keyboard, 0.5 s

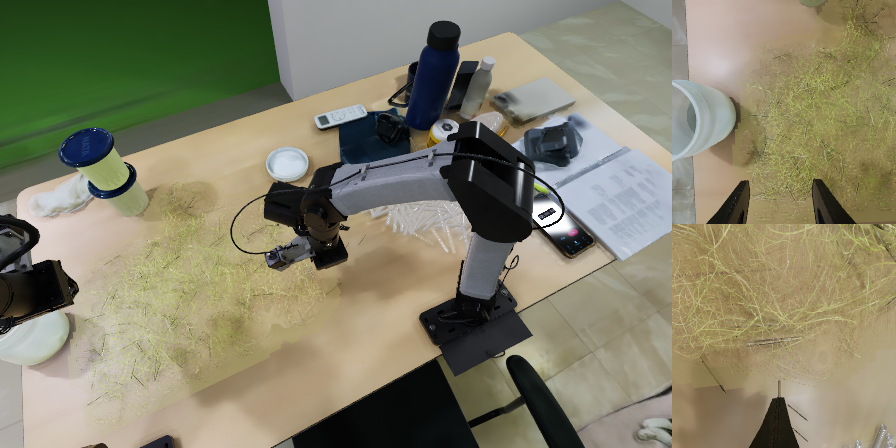R -32 695 346, -4 100 8, -37 -8 93, 1. L -442 540 207, -16 91 38, 92 -1 40, 46. Camera 742, -1 85 52, 100 1 0

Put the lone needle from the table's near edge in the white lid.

R> a21 r1 w68 i2 j2 x1
